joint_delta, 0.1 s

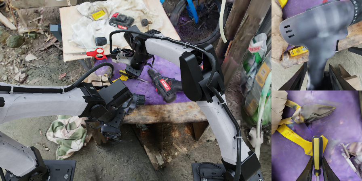R joints 35 144 122 -53 -10 -33, 431 30 15, 11 30 -95, 94 -35 0, 19. L joints -53 89 47 -33 -10 -32, 203 87 45, 30 -10 -95, -35 -94 -1, 55. Camera -117 -5 703, 56 1 -83, 2 -100 0

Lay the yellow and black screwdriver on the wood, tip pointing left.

R503502506497500501491 L500500500500500500501
